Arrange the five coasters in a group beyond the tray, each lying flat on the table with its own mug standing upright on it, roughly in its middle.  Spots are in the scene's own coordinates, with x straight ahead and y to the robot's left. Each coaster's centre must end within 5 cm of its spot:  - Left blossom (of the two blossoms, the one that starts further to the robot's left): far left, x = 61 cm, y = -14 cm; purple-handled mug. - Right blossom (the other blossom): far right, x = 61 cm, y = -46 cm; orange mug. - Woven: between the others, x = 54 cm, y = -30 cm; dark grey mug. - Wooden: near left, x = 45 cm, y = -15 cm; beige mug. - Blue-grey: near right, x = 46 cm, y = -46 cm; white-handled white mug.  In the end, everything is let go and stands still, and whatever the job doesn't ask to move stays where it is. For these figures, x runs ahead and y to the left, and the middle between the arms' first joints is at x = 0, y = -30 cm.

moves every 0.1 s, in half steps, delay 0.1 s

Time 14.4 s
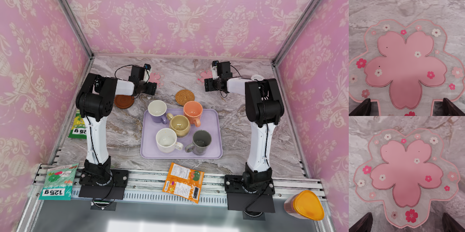C560 R556700421489576564598500518079 L467706423521574564594502467083

R500436494507500502500 L492528484495500504495
R499446496507498502500 L492528484495500504495
R498450501509498501500 L492526484492500503495
R497448503510498503500 L494526483491500503495
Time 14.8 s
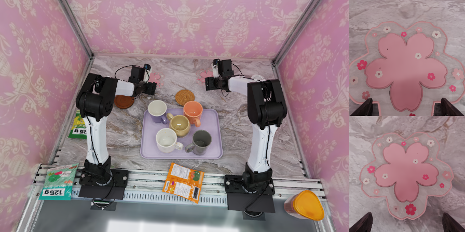C560 R557699420489577563598500518079 L467706423521572566594502467078

R498446505511500502500 L494526483491500503495
R498446505511500502500 L494526483491500503495
R498450505511500502500 L494526483491500503495
R497468503507498502500 L494526483489500504495
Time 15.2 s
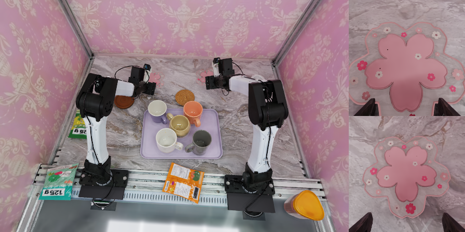C560 R556693420488575566598500518079 L467706423522572566594502467071

R498492501 L494526483489500504495
R499508498 L494524483491500503495
R499512498 L495522485491500503495
R499512498 L495522485491500503495
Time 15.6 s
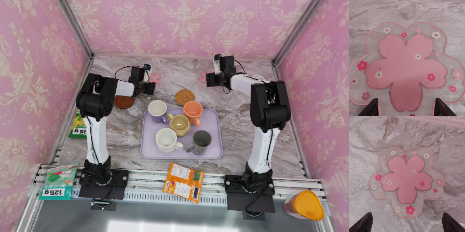C560 R556691421488573567598500518079 L467706423522572566594503467066

R499512498 L495522485491500503495
R499510498 L495522485491500503495
R499510498 L497508484491500503508
R499510498 L497496486491500503500
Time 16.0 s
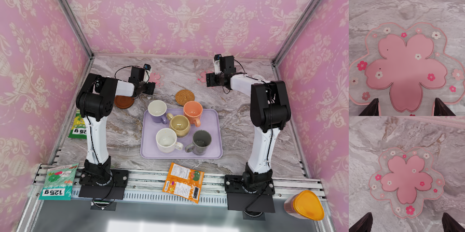C560 R556691421488573567598500518079 L467706423522572566594503467065

R499510498 L495496487491500503500
R499510498 L495486487491500503500
R499510498 L496478489492500503500
R500510500 L498472488492500503500
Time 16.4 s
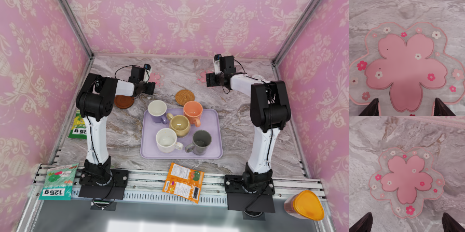C560 R556691421488573567598499518079 L467706423521573565594503466065

R499510498 L498468488494500502500
R500508500 L497466491
R500504500 L498460494
L499454498
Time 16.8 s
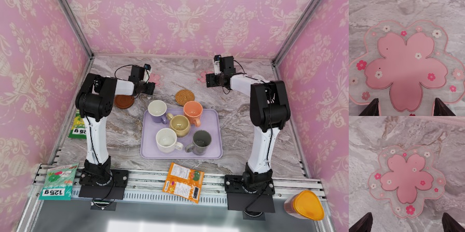C560 R556692421488574566598500518079 L467706422521575563594503466065

L500448500
L501448504
L503448508
L503448509506500498500
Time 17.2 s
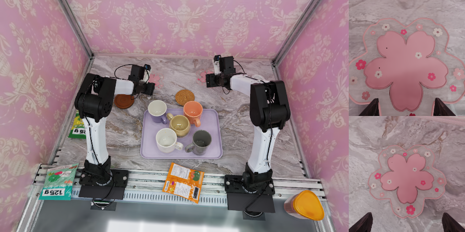C560 R556692421488574566598500518079 L466706420520577561594503466065

L504448511508500497500
L504448511508500497500
L504448511509500497500
L505448515509500497500
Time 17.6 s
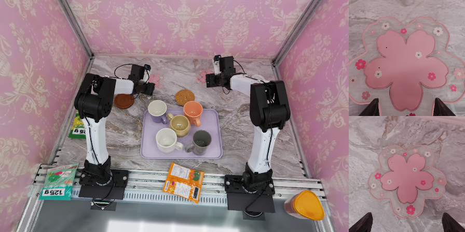C560 R556692421488574566598500518079 L466706419519579558594502466064

L507452521513500495500
L510452528517500494500
L511452532519498494500
L511454532519498494500
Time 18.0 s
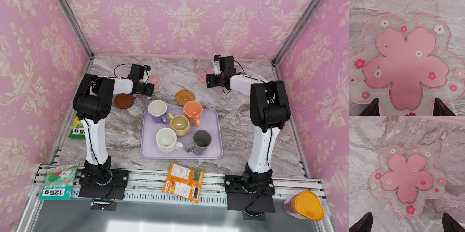C560 R556692421488574566598500518079 L465706417518581556594502466064

L509458533519500494500
L510466528515500495500
L506480519511500496500
L503492509
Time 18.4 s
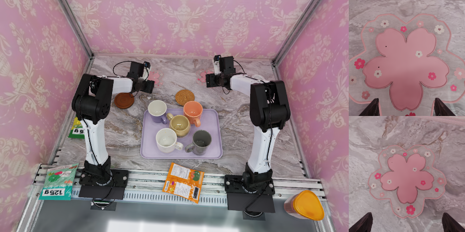C560 R556692421488574566598500518079 L466701421520576562594503466064

hold
hold
L499506496
L498506494
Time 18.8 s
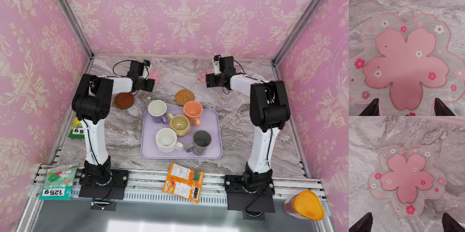C560 R556692421488574566598500518079 L467700422521575563594503466064

L498506494
L498508494
L498506494
L498506494
L498506494
L498506494
R513500487497502499500 L502506506496498501500
R525500474493504498500 L505504520498494501500
R543502453484504497500 L509510531498492501500
R559500433478506497500 L512516540498492501500
R571490425477506495500 L513534538494492502500
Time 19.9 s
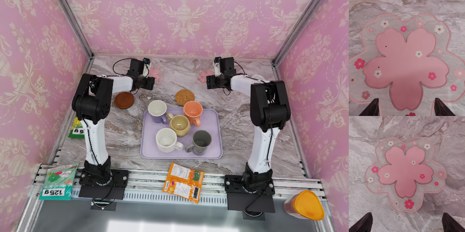C560 R559695417489578562598500518079 L467697425520573565595502468064

R571478423480506496500 L507554521491494503500
R566476422480506496500 L503562509491496503500
R563482419478504497500 L501562504491498505500
R548488431480502496500 L502550506493498504500
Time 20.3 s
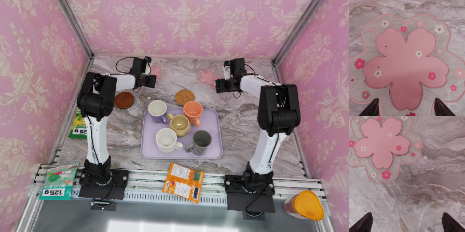C560 R570694408493584553599499513079 L468700428519574565596502470064

R549492428478502497506 L503544509
R552492423478502497506 L506536511
R561492413476504498500 L506534513
R551488427480504498500 L506530513
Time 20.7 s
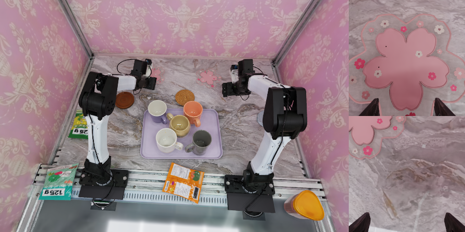C560 R579695399496590544599499511085 L468704428518576563596502471064

R549488426480502498500 L506528513
R547490422478502499500 L504524511
R555490413475502500500 L504522511
R546490425478502499500 L506522511
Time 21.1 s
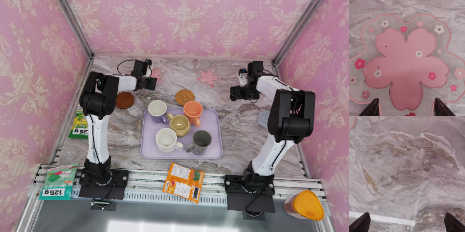C560 R589694390499594533600499507085 L468705428518575563596502471064

R545490423478502499500 L505524509
R545490421477502500500 L503522508
R554490412475502500500 L501514504
R544490426478502499500 L500510500
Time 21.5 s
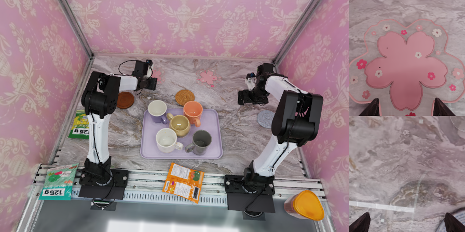C560 R598695381500597523600499504085 L469706430517575564596502471064

R542488426478502499500 L499510496
R543488422477500500500 L498510494
R555488413474502498500 L498510494
R546484431480502498500 L498510494
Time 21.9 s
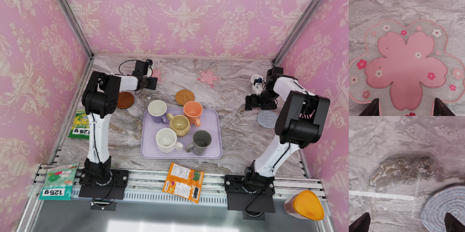C560 R604695373499599514600501502085 L469706430517575564596503471064

R545484434480502496500 L498510494
R546484431478500497500 L498510494
R554484424476500498500 L498510494
R562496417473504496500 L498510494
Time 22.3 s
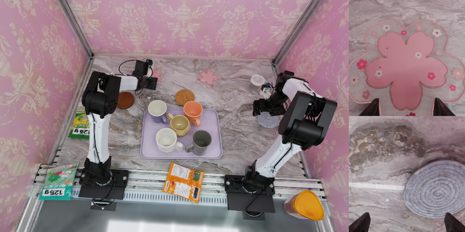C560 R612695365499600505600501500085 L469706430517575564596503471064

R558508417472502497500 L499508496
R541512429474500498500 L498508494
R524528445477498501500 L498508494
R510538461484496501500 L499508496
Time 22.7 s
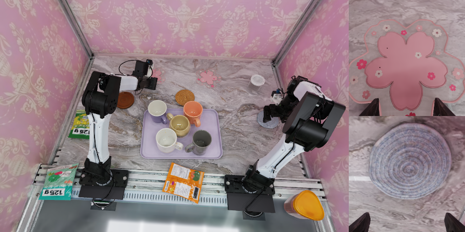C560 R622696356501600496600499496085 L469706430517575564596503471064

R500536468488496502500 L499508496
R497538473490498501500 L499508496
R498534475492500501500 L499508496
R499534477492500501500 L499508496
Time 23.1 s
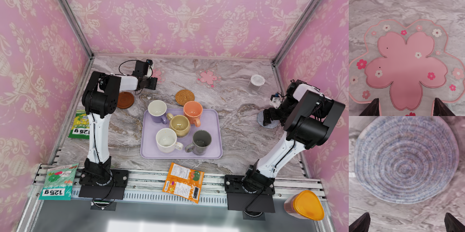C560 R623702355501600493600499497085 L469706430517575564596503471064

R498530475492500501500 L499508496
R498524475492500501500 L499508496
R496522476492500501500 L499506496
R496522476492500501500 L499506496
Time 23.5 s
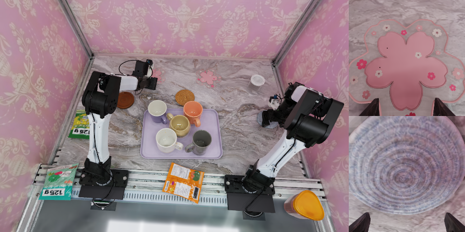C560 R623705355501600494600499497085 L469706430517575564596503471064

R495526474492500501500 L499506496
R495524474490500501500 L499506496
R495518474490500501500 L499506496
R496512476492500501500 L499506496
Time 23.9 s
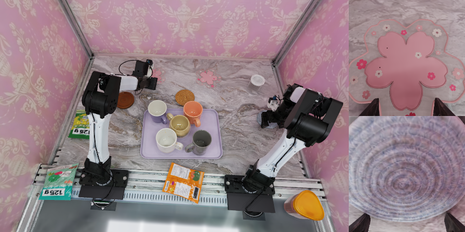C560 R623707355501600493600499497085 L469706430517575564596503471064

R496508476492500501500 L499506496
R495506474492500501500 L499506496
R495504479492500501500 L499506496
R495504479492500501500 L499506496
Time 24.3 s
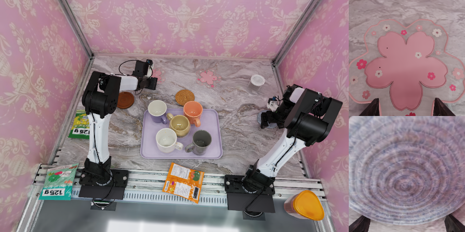C560 R623708355501600493600499497085 L469706430517575564596503471064

R495504479492500501500 L499506496
R495504479492500503500 L499506496
R495504480492500503500 L499506496
R496504482494500502500 L499506496
R494504483494500502500 L499506496
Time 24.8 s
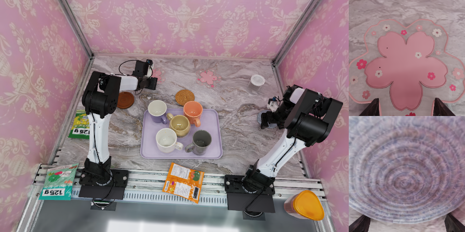C560 R623708354501600493600499497085 L469706430517575564596503471064

R495504485494500500500 L501506496
R495504487494500500500 L499506496
R496504489494500500500 L499506496
R496504489494500500500 L499506496
R496504489494500500500 L499506496
R496504489494500500500 L499506496
R496504489494500502500 L499506496
R496504489494500502500 L499506496
R496504489494500500500 L499506496
R496504489494500500500 L499506496
R496504489494500500500 L499506496
R496494489494500500500 L499506496498500501490
R496482489494500502500 L499506496
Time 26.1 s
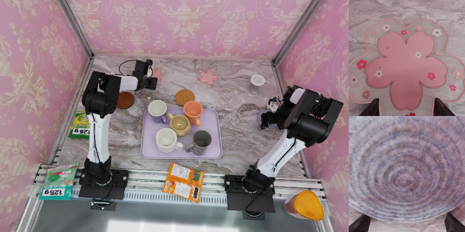C560 R623708354500600493600499497085 L469706430517575564596503471063

R501484496494500502500 L499506496
R504486511 L499506496
R513488538503496501500 L499506496
R519490557506492500500 L499506496
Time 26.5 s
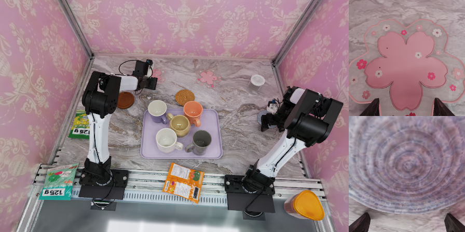C560 R622708350500599487600500497085 L469706430517575564596503471063

R518490564508480499500 L499506496
R511490562510468499500 L501506496
R506490559509460501500 L499506496
R502490563511456501500 L499506496
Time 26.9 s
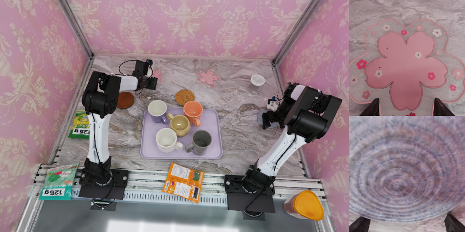C560 R625708355502599485600500508085 L469706430517575564596503471063

R499492566511456501500 L499506496
R496492567511454501500 L499506496
R492492568511454502500 L499504496498500501518
R491492571511452502500 L499500496498500501518
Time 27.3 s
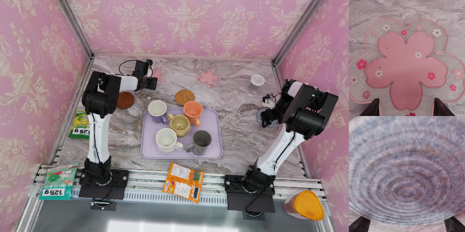C560 R625708359504599485597500526085 L469706430517575564596503471065

R484492571510454503500 L498500494498500501513
R480492572510454503500 L499502492
R472492573510454503500 L500484487
R466492573510454505500 L499468484
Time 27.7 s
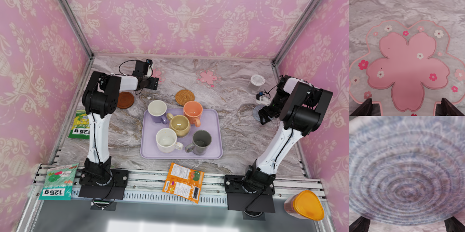C560 R622708366507599487587500549085 L469706430517574565596503472079

R457492572508456506500 L495440474496504499500
R453494573508458506500 L491412467496504499500
R458494561508466506500 L491402469
R451494559508470506500 L472400467500516500500
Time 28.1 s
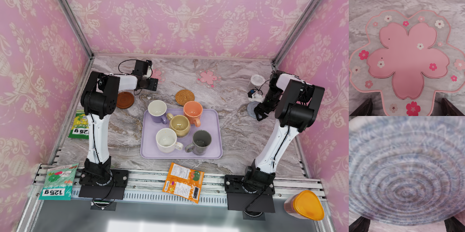C560 R617708373510599489575500566085 L467705425515580558596503472080

R444494559509472508500 L455402462500528500500
R450494557509476508500 L457412468501528497500
R442494558507476508500 L446424466499532498500
R437494556507478508500 L448432461498540501500
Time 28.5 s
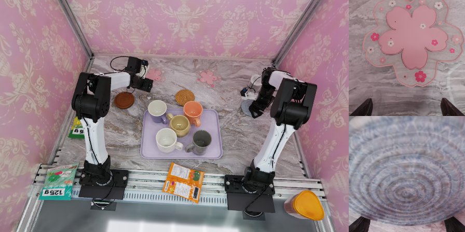C560 R612708377512599490567500574085 L461701420518584551593503464080

R444496551507482508500 L462436462500538500500
R435496550507482508500 L455436461498540501506
R430496549508484510500 L453436455499544503506
R439496544508488510500 L462434464503540501500
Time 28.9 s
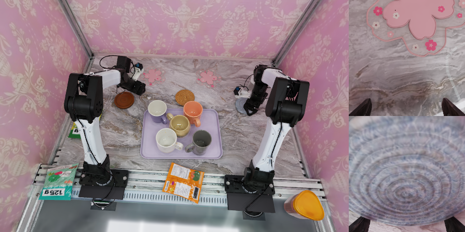C560 R604708382513599491559500581085 L451702411523590537585500448085

R431496545508488510500 L454430465503542503500
R427496546506488511500 L452428464503544503500
R435496544506490511500 L460426476507538502500
R426496542506492511500 L454424476508540504500
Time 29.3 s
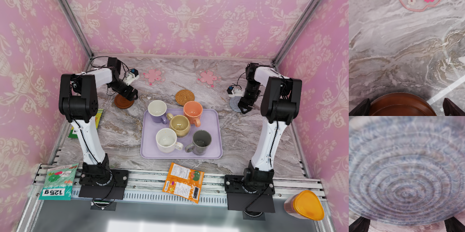C560 R597708386514599492553500585085 L441703403524594523576497435085

R421496540506492511500 L451426468506544506500
R432496536506496511500 L462428477510538503500
R424496537506496513500 L452432472508538506500
R419496536506496513500 L449434469509542508500
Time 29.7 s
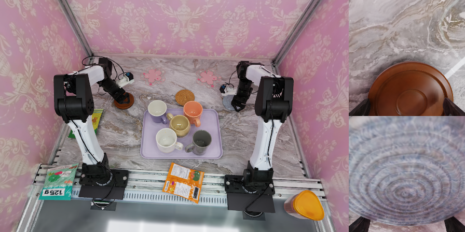C560 R589708389514599493548500588085 L434703397524596513564495423085

R431496532506498511500 L459432480510534505500
R421496534506496511500 L454442482511534509500
R414496534506496511500 L451454481512534511500
R407496536506496511500 L459474486514528510500
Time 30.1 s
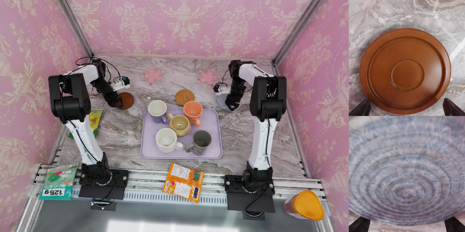C560 R581708391515599493545500589085 L427702391522597505551493414085

R404496535506498513500 L470488493515520506500
R421496529505500513500 L485492499514512504500
R431496526504502511500 L491492510515508501500
R441496525504502511500 L491490518517504500500
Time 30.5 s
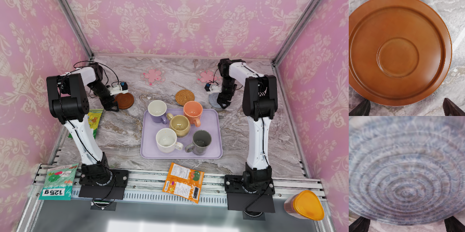C560 R572708393515599494541499591085 L424705388520598503545493411085

R442496522504502511500 L493494517515502501500
R442496522504502511500 L494496515513500500500
R446496521504502511500 L494496513513500500500
R454496520504502511500 L494492513512500498500
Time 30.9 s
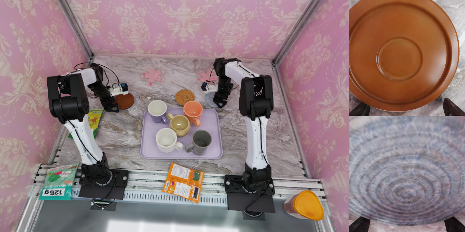C560 R568708395515599494541500591085 L424707389520598504544495410085

R455496517504502511500 L495498510510500499500
R455496517504502511500 L495504510510500499500
R451496519506502511500 L495510510510500499500
R453496516506500511500 L496512508510500499500
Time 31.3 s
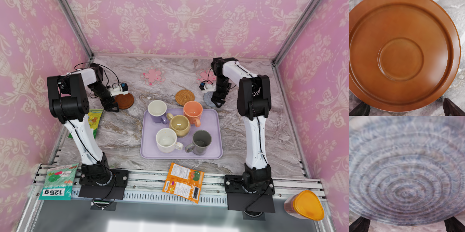C560 R565708395515599494541499591085 L424707389519598506543497410085

R457496517504502511500 L496512506508500499500
R463496517505502513500 L495510504508500497500
R468496517505502513500 L497510503506500498500
R470496517506502511500 L496510501
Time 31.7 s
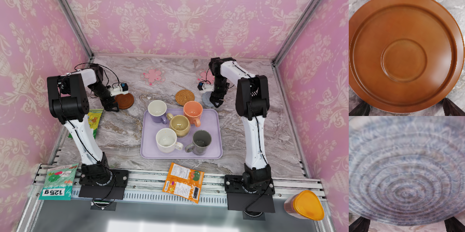C560 R564708395515599494540500592085 L424707390519598507543498410085

R470496517506502511500 L496510501
R474496515506502511500 L496510501
R479498512504502507500 L496510501
R488498508 L497510499
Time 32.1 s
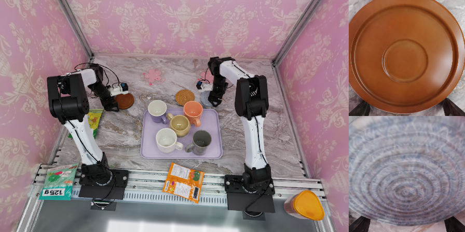C560 R561708396511599495541500591085 L424707390519598507543498410085

R496498508 L497510499
R500498506 L497510499
R503498503 L497510499
L497510499
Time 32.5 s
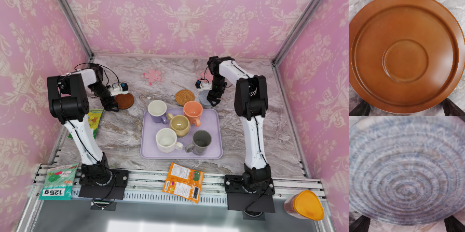C560 R559707397510599496542500591085 L424707390519598507543499410085

L497510499
L497510499
L497510499
L497510499
L497510499
L497510499
R508484497500498500509 L497488499
R511468496500498500509 L497464499
R518440492500498500505 L503466503
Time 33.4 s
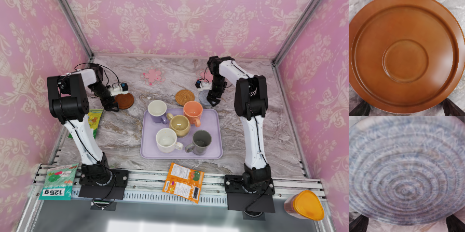C560 R559707397510599496542500591091 L424707390519598507543498410085

R521412488 L510468509
R521406493 L511468513506498498500
R501408521508492512500 L522470522508498497500
R479420543514484523500 L537470527509498497500
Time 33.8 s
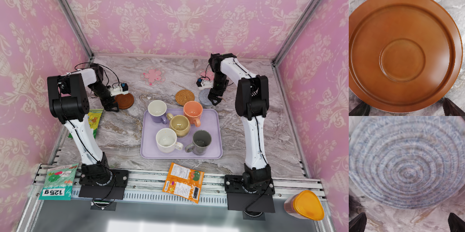C560 R561702397510599495541501591093 L424707390519598506543497410085

R473440539512484523500 L536470526509498497500
R454474526505480526500 L544472525509496497500
R437506513496478525500 L549474525509496497500
R424516513496476527500 L553474526509496497500
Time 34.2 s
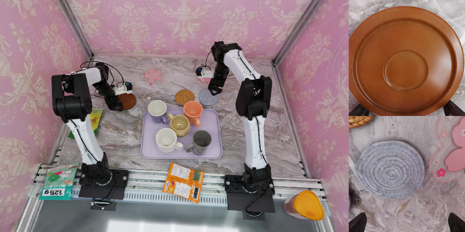C560 R556691405500600506536495593093 L429707391518598505542497409085

R413514498498476524496 L560474528511496496500
R401506481499474522500 L560476528511494496500
R395498477500474519500 L561476530511494494500
R402510466500476517500 L570478531511494494500
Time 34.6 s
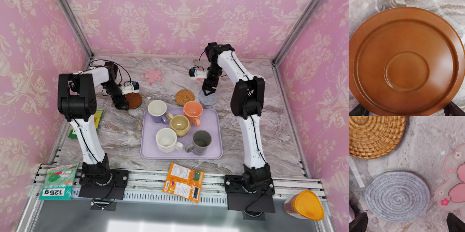C560 R545694406490599504526498597090 L438707392517598505542497409085

R412518460500480513500 L581478532510496492500
R442514467501486510500 L564478527510496492500
R463502490506492511500 L566478526510496492500
R477490508513496513500 L563478525508494491500
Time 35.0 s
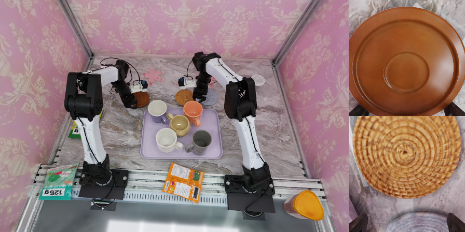C560 R533703398488599497516504599090 L447707394516599506541499409085

R486486513512498511500 L562478525508494491500
R490492508510500509500 L561478523508496491500
R491490510510498509500 L553480518508496491500
R491492505507498508500 L548480517508496491500
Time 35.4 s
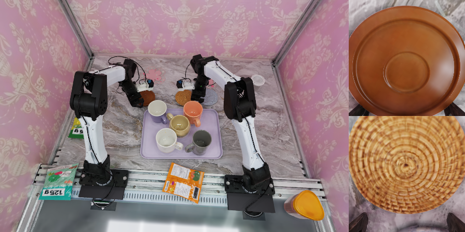C560 R531707399487599500515502599090 L455707397515599507542500409085

R491488505507498508500 L544478517507496489500
R491488505507500508500 L539478516507496489500
R494488500504498507500 L533478516507498489500
R494492500503498508500 L532480514505498490500
